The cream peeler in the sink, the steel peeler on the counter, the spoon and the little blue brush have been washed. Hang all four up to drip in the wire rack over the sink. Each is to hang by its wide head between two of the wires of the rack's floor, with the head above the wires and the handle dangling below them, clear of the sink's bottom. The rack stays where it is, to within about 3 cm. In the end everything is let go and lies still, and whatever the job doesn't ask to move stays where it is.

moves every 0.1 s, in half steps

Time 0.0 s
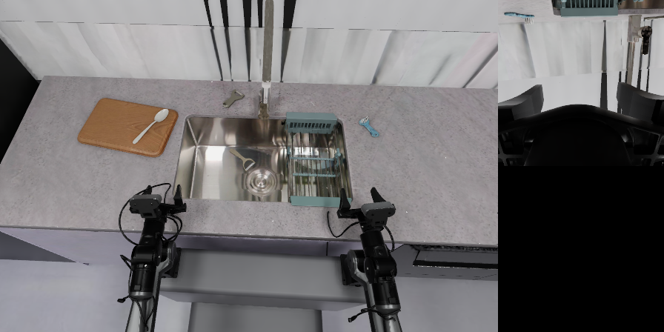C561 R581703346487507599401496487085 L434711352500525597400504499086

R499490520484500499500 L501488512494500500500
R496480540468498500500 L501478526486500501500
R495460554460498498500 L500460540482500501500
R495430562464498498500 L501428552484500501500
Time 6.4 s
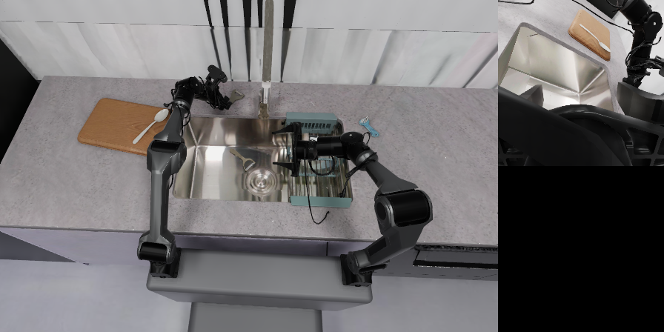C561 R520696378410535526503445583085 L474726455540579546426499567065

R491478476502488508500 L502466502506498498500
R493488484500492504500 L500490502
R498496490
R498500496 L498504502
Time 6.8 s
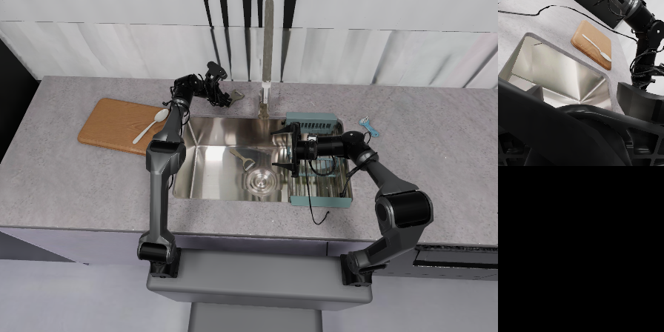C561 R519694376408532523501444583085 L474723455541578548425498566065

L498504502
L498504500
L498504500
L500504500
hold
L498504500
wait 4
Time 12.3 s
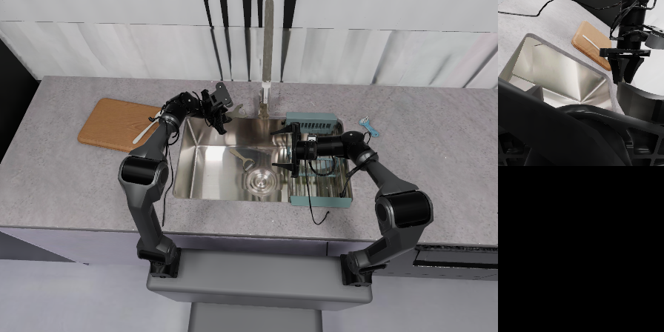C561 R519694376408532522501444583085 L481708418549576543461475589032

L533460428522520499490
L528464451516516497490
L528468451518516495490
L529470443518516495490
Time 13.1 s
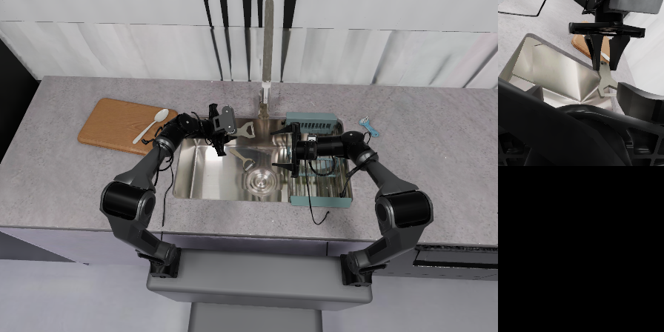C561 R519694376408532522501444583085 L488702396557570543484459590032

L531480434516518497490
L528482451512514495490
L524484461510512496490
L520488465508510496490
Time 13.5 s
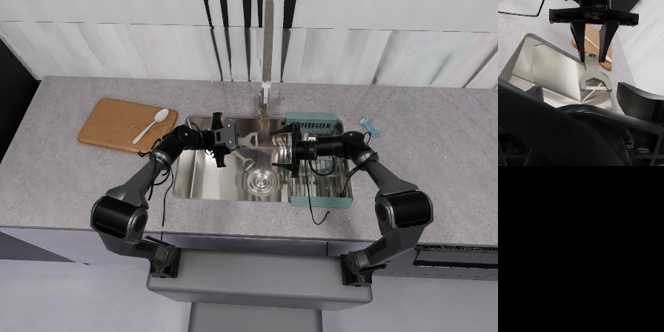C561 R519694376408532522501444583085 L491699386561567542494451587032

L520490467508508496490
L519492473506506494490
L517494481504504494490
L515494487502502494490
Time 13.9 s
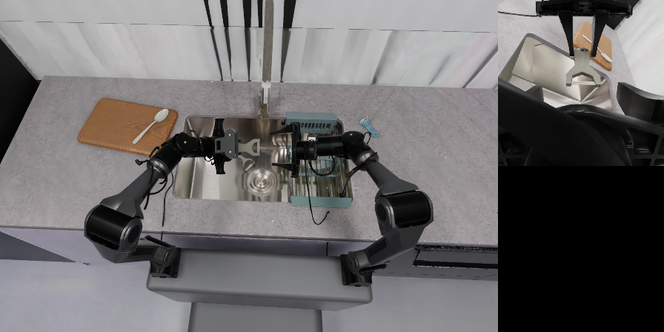C561 R519694376408532522501444583085 L492698381563566542499447585032

L515494489500502494490
L515494489500502494490
L515496489
L515498489500502494490
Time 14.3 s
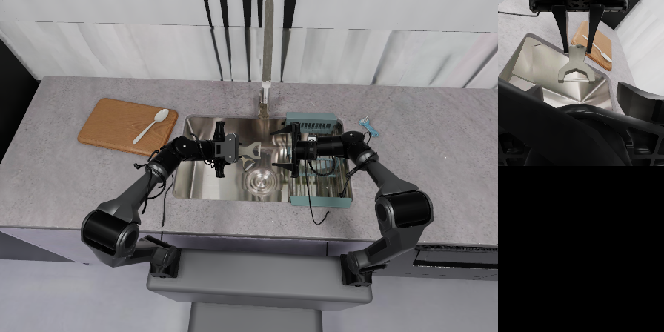C561 R519694376408532522501444583085 L493698378564565541502445583032

L514498497498500494490
L512498503498498494490
L512498507496496494490
L510498508496496494490
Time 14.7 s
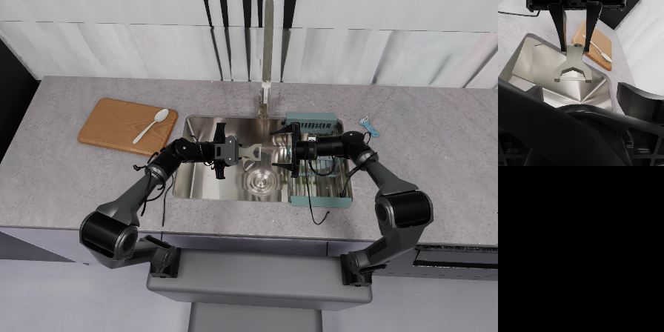C561 R519694376408532522501444583085 L493697377564564541503444583032

L510498508494496494490
L510500508494496494490
L510500508496496494490
L508498508
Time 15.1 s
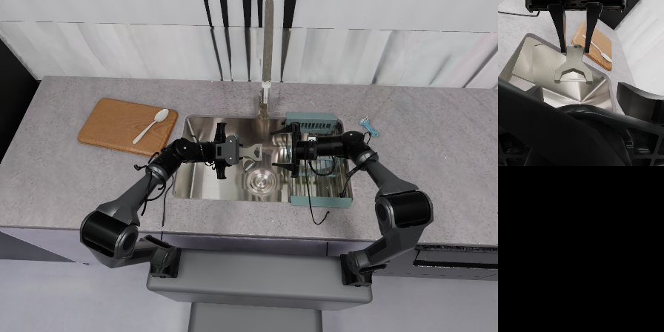C561 R519694376408532522501444583085 L494698377565564541501445584032

L504498508
L502498504
hold
hold
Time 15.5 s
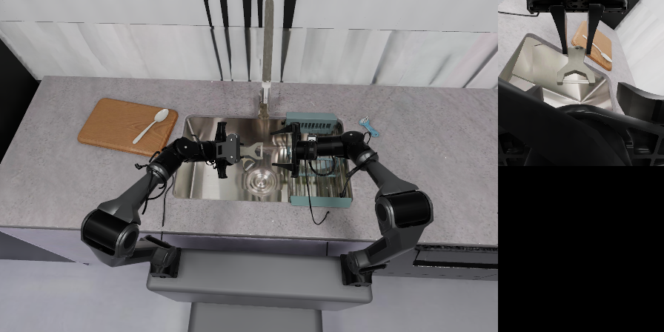C561 R519694376408532522501444583085 L494697377565563541500446584032

hold
R482508501500500502500
R462516504500500506500
R454522506502502506500
R456524506502502506500
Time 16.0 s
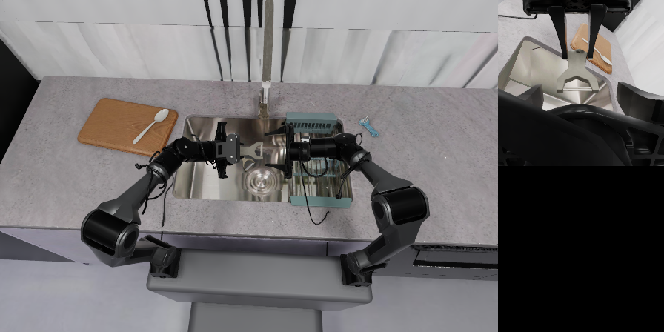C561 R513696376407530523503444583085 L495697377565563541500445584032

R464518506502502504492
R472512503502500504492
R478508501502500502492
R484506499
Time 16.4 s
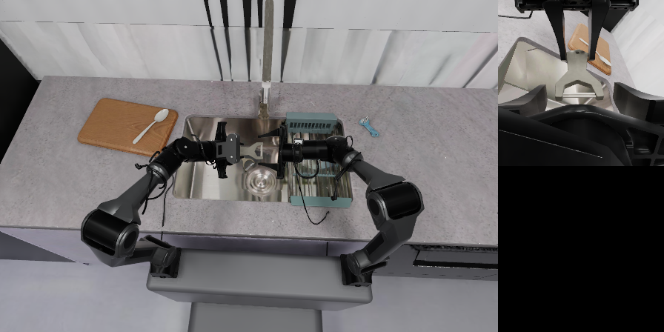C561 R509698378407528525505444583076 L495697377565563541500445584032

R488502497
R492502494
R494500494
R496498494
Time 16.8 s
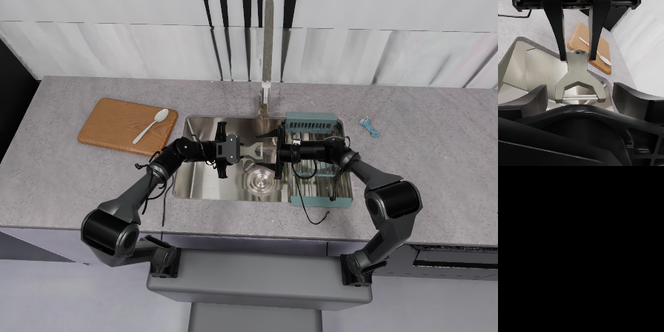C561 R507699378407528525506445583075 L495697377565563541500445584032

R498498494
R498496494
R500496494
R500498494
R500496494502496500460
R500498494502496500460
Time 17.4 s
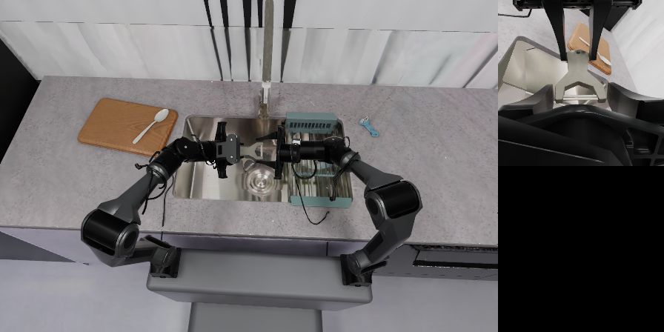C561 R507699378407528525506444583058 L495697377565563542500445584032

R498498496500496500460
R498496496500498500460
R500496496500498500460
R500498496500498500460
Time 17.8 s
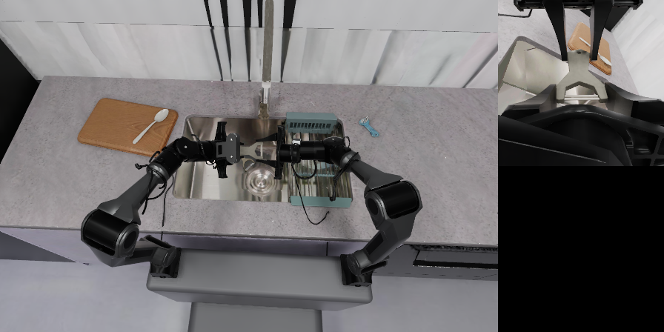C561 R507699378407528525505444583054 L495697378565563542500445584032

R498498496 L500500500500502500525
R498498496 L500502500500502500525
R500498498 L500500500500500500520
R500498502
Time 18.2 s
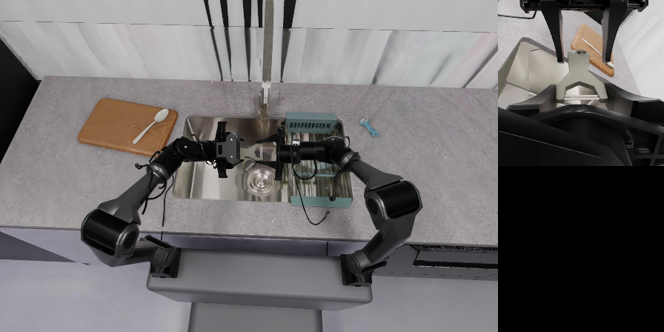C561 R507699377407529523503444583054 L495697378566563542500445583055

R500496504
R500496506
R500496506
R500498504 L490494494
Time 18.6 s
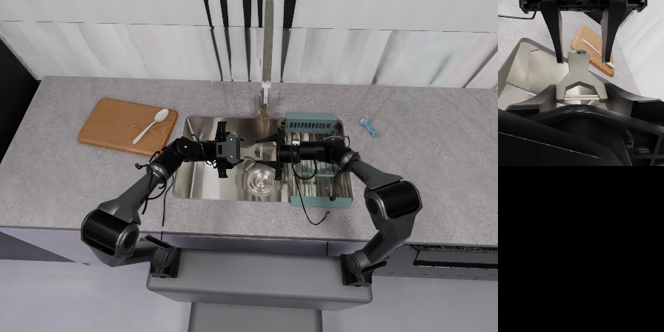C561 R507699377407529523504444583054 L495697378566563542499445584055

R500498504 L481486489
R506500510514496493490 L475480483
R511502515525488485490 L471474479
R517506521537484476490 L465470478500502504500
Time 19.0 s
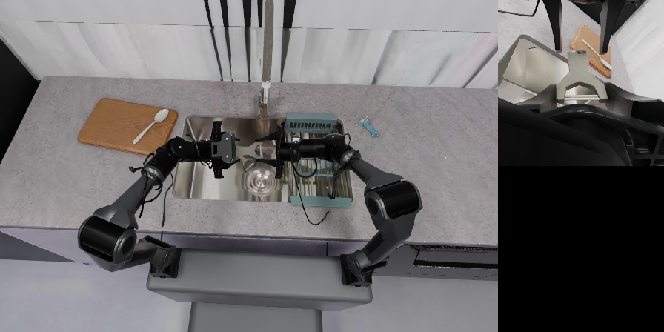C561 R507698378407530522499438578054 L491694376565563542498446584055

R521514523539482472490 L459468474
R525518523539480470490 L457482484499504512500
R527518525539480470490 L456498494497506518500
R529518527539480470490 L467518514495506522500
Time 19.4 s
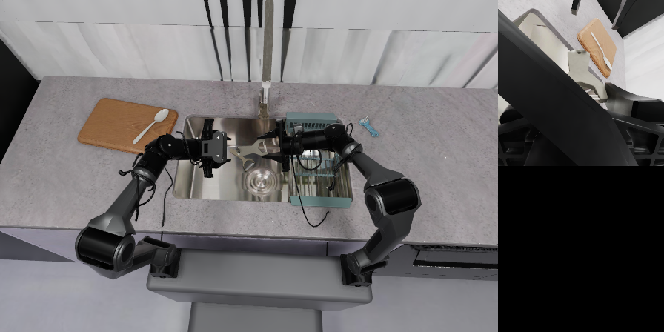C561 R510698382410539519481424562054 L485691374562567541503446584055

R531518529539482470490 L475534527495506524500
R534518530539482470490 L486550539493506526500
R536516534539482470490 L490558545493504526500
R538516536541482470490 L494560546495506526500
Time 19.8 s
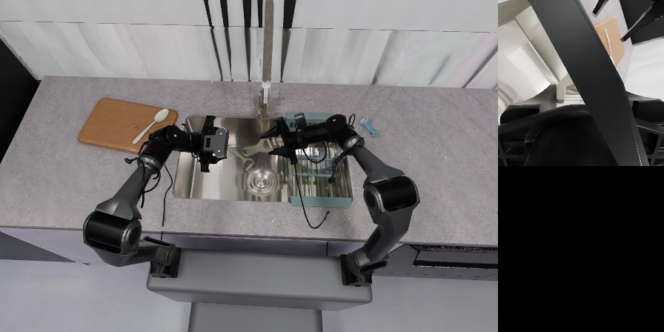C561 R514699385414548516462418543054 L482698380554576537513450585055

R540514538541482470490 L498560546497506526500
R540514540541482470490 L500556548499506526500
R540514542540482468490 L500554550501506526500
R540514542540484468490 L498554550501506524500
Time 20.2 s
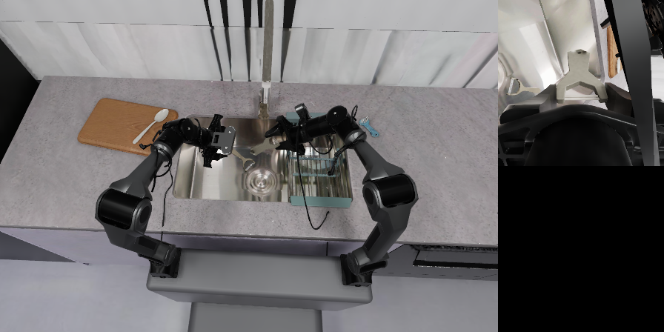C561 R519700389419557515446418520054 L482708388544584532523455586055

R542512544540484468490 L498552550501506524500
R544512548541484470490 L498552550503506526500
R544512550541482470490 L498550550503506526500
R545514552543484470490 L498550548505506526500
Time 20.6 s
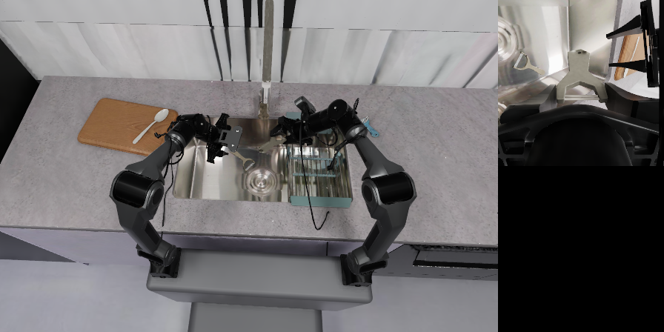C561 R524701393426565516433425497054 L483718395535589529531461587055

R545512552545484470490 L498548548505506526500
R545514554545486470490 L498548546505508526500
R545514558547486470490 L496546546507508526500
R545514562549488470490 L496546546507508526500
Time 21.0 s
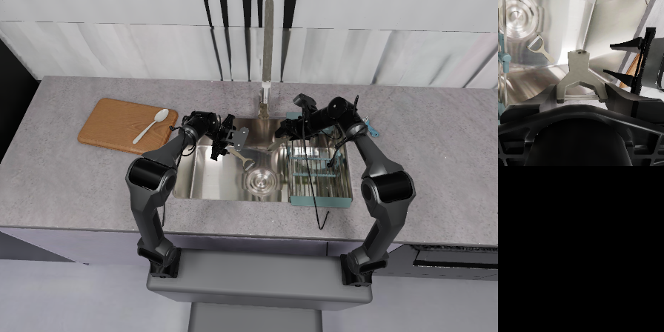C561 R528703395433572518426438474054 L483728402524594526538466586055

R545514566553488469490 L496544546509508526500
R545516568555490469490 L496542546509508526500
R545518568555490471490 L494540544509510526500
R545522564553490469490 L494540544511510525500
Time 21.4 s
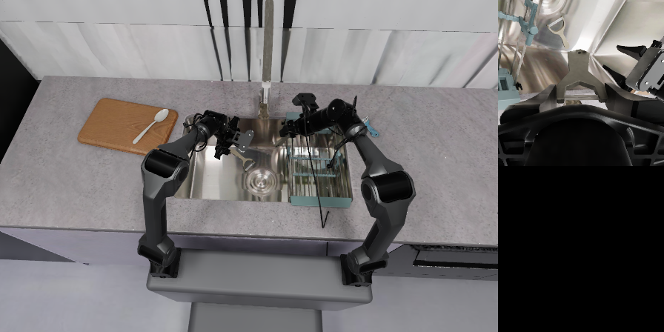C561 R533706401440576526423455454054 L483739408513596525544472585055

R547520562553488469490 L494538544511510525500
R547518562552486467490 L496536544511510527500
R547516562552484467490 L498534544511512527500
R549514564550482466490 L498534542513512527496
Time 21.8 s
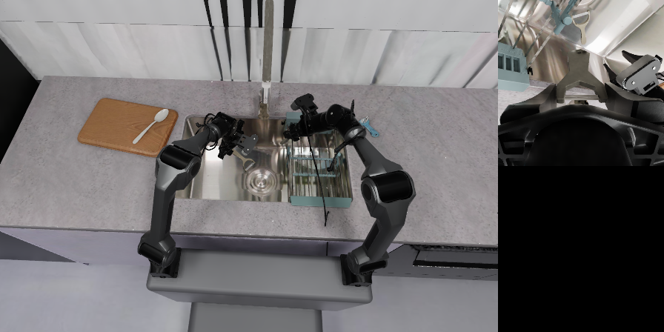C561 R536711405446577533426476437054 L484751414503597525550477584054

R549514564546478466490 L496534540511514529500
R549514566540474464490 L496532538511514529500
R547514566534472464490 L498530540513514529500
R545508570528468467490 L498526536514514531500
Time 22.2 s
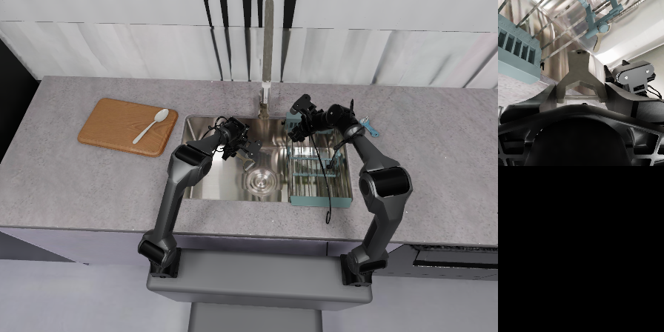C561 R540715410451581533438494422054 L486763419492596527556481581052

R545504566522466467490 L500524534514514531500
R549508562517464469490 L500522532514514531500
R553512555511464469490 L500518534514514531500
R559520551505464470490 L500514534516514533500
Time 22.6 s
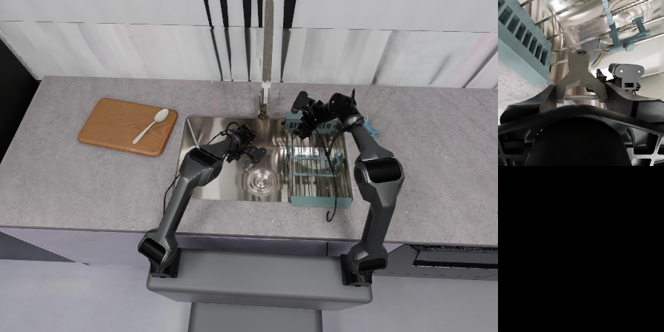C561 R545719416455586522458501409054 L488774423483594531562486577052

R562526545503464472490 L500510532516514533500
R550516536505476478490 L495488526515512525500
R542518530507486484490 L493476524513510521500
R533518528509492488490 L491464524513508517500
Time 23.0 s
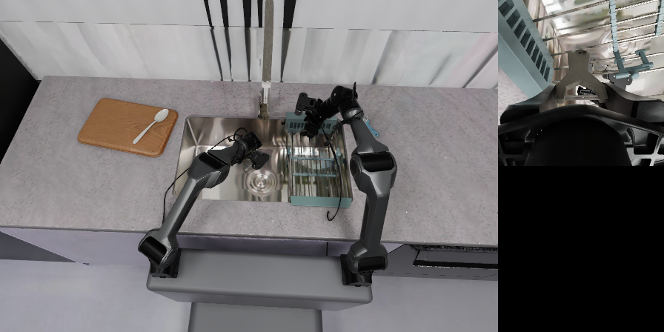C561 R550724418459591511473499404054 L489782424476591533566490575052

R532518531510494490490 L491460526515508517500
R531516529510496490490 L491460522513508517500
R531512527510498490490 L491458522513508517500
R529506527512498491490 L491456522513508515500
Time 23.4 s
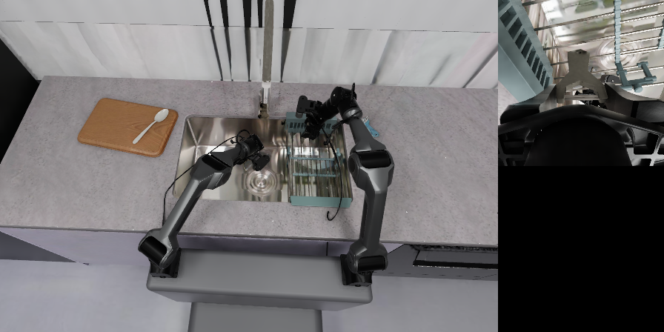C561 R551729419460592507478498403054 L490784424474590535567491574052

R527504527512500491490 L489454523513508515500
R527504525512500491490 L489452523513508515500
R527504523510500492490 L491452524513508515500
R525500523512500491490 L491450524511508513500
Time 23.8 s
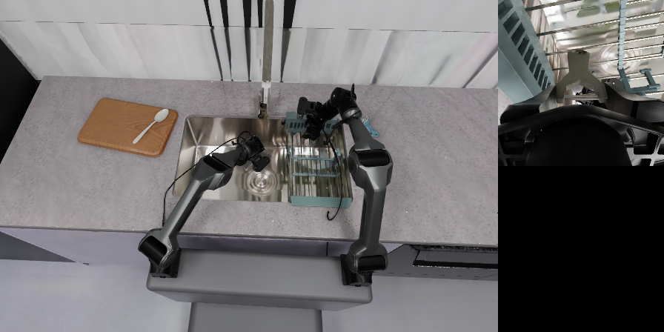C561 R552731420461592506480498402054 L490786425473589536568491573052

R523494521512500491490 L491448522511508513500
R521490519512502493490 L489446521511506513500
R521488519512502493490 L489444521511506513500
R521488517510502494490 L489444521511506513500
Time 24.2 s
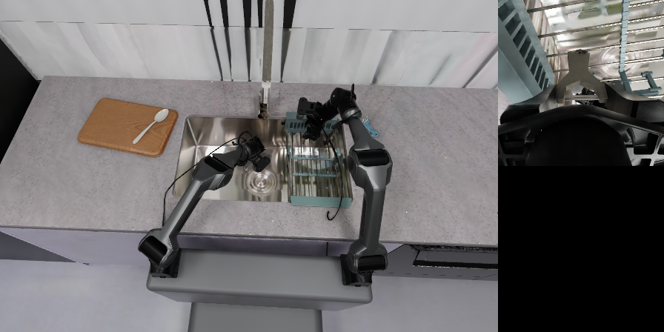C561 R553732421462592506480499402054 L490786425472589536568492573052

R521488517510504494490 L489442521511506511500
R517488515510504496490 L491448520510506510500
R511490513508502498490 L495458516508504506500
R504490510506502498490 L494480506504504506500
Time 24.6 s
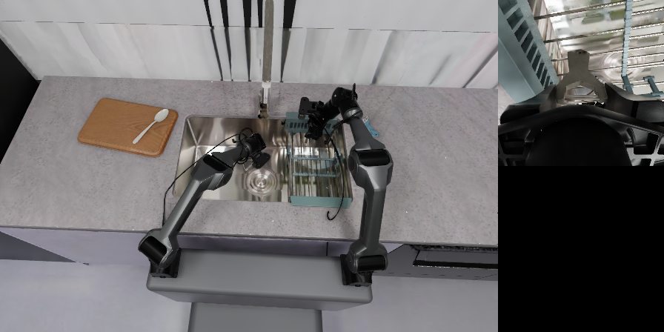C561 R555732421464593507480500402054 L489779428470586541570491571052

R502490508506502500490 L494498498
R500492506 L496504496
R498494504 L498504498
hold
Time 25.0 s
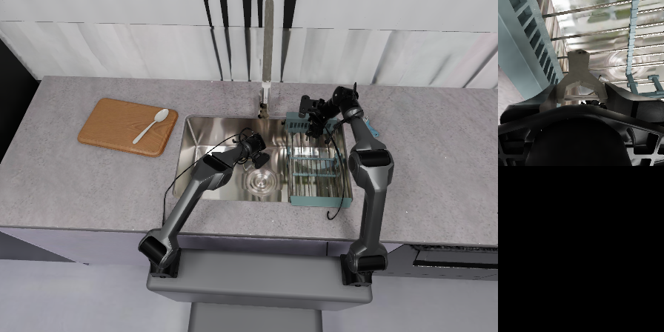C561 R555730423464593511480503402054 L489779428469585542571492570052

R500506496
R500504496
hold
hold
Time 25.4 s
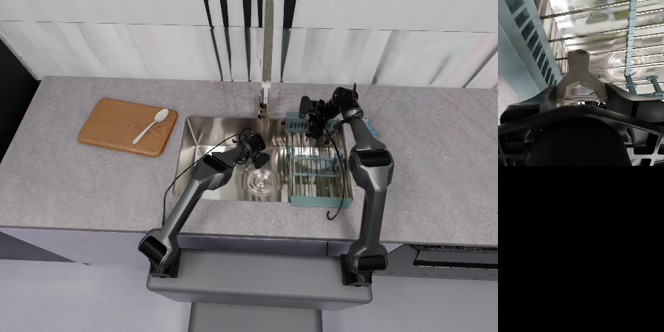C561 R555731422464593510479503402054 L489779428469585542571492570052

hold
R498514502
R496530506500498502490
R496550508496500502490
R496566510490500502490
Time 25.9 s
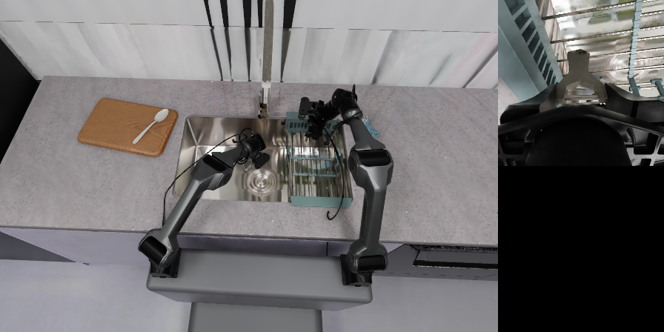C561 R555734423464593510479503402054 L489779428469585542571492570052

R496566508488514505490
R498550508490526504490
R498528508494540506490
R498520506496548506490
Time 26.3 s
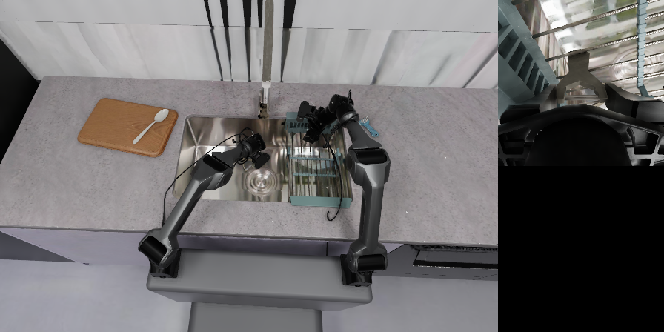C561 R556742424464593511465497406054 L489779428469585542571492570052

R496514504496550504490 L496524504
R494506504498550504490 L494546506
R494504506500550504490 L494556510
R496506506500550502490 L497552516
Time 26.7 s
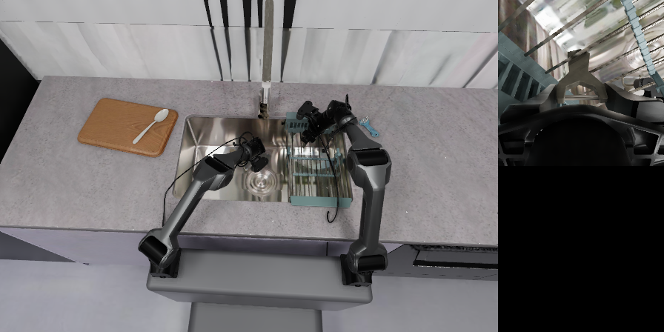C561 R555744424466592519440494420054 L487786427467586540571495570052

R498508506500550502490 L499536520504498496494
R500508508500550500490 L501526520504498494494
R500506508502550500490 L501518518504500494493
R500506510502548500490 L503514516504500496500
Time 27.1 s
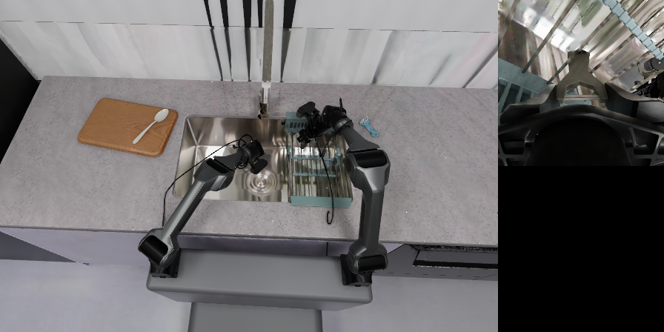C561 R555746424471592526420492441054 L487791428467586540571494570044

R500504510502548500490 L503510516
R503504512502548500490 L503508514
R503504512504548498490 L500508508
R503504512504548498490 L500508506
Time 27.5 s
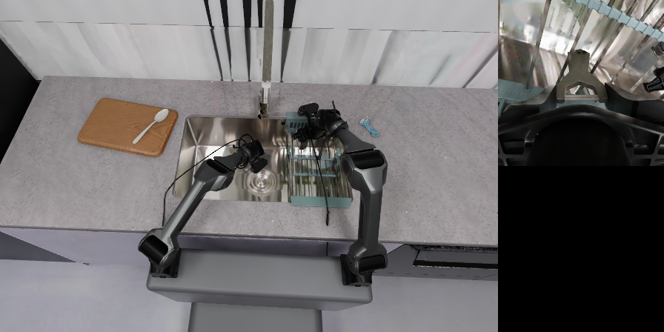C561 R555748424479593531407490466054 L487791429468585541571493570043

R503502514504548498490 L500508506
R503502514504548498490 L500508506
R503504514504542496490 L498508504
R503508514504538496490 L500508504
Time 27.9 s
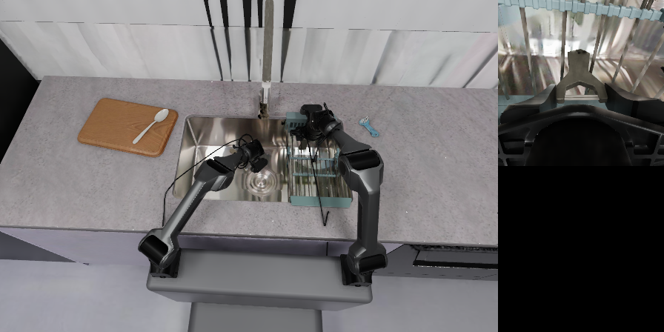C561 R555748424487593535401489493054 L487791429468585541571493570043

R503508514506522494490 L500508502
R503506514506508494490 L500506502
R503502514504498494490 L500506500
R503502514504496494490 L500506498
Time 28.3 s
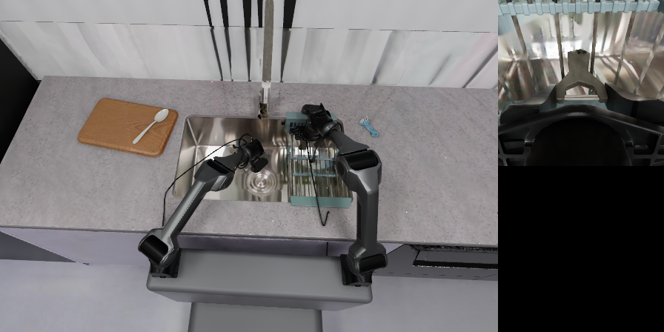C561 R556749424490593536401489502054 L487791430468585542571492570043

R503502512504494492518 L498506498498500498460
R503502512506494492518 L500506498498500498460
R500502510504496494516 L500506498498500498472
R500500510 L502504496500500498482
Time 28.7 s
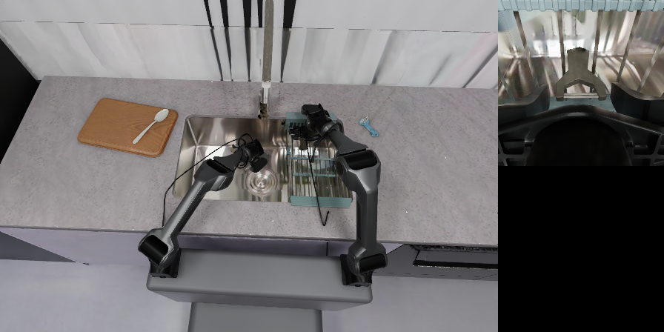C561 R556749425492593536400492500071 L487792430468585541571492570019

R500500508 L504504496500500498482
L504504496498500498482
L502504496
R500474500 L504478492
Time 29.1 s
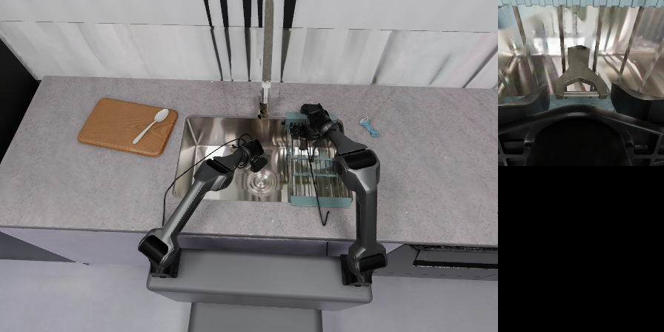C561 R556749426493593537400492500071 L487792430468585542571492570019

R500450498 L507452488
R500416492500498500500 L513418471496500496490
R499390484502494502500 L522384463494498492490
R490384458504482504500 L538372448489498483490
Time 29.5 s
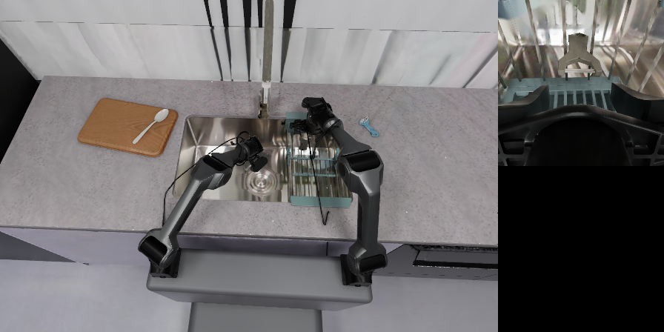C561 R556738426492592538400493498071 L488783425471588537569492572019

R481390437504470508500 L549376434483496473490
R472420419504462510500 L548400424474494469490
R466450412504458510500 L544420422472494469490
R473478433502470508500 L533444440479496477490
